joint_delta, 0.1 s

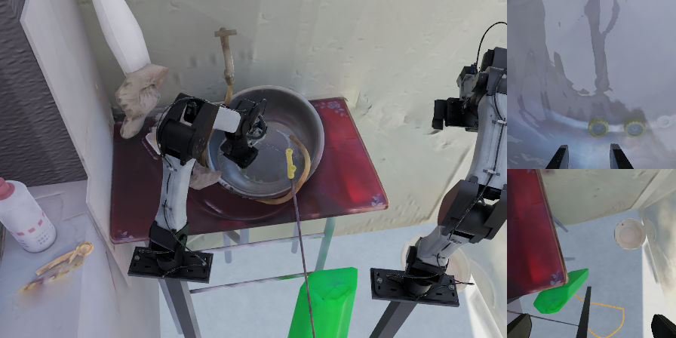R joints -14 78 98 -84 -7 -11, 278 -357 310, 46 1 -89, -1 -100 -2, 92. L joints -21 115 68 -30 -2 13, 373 169 -7, 23 -6 -97, -56 -83 -8, 33. Camera -525 43 1087, 62 6 -78, 10 -99 0

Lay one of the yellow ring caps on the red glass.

L499504503501498499498
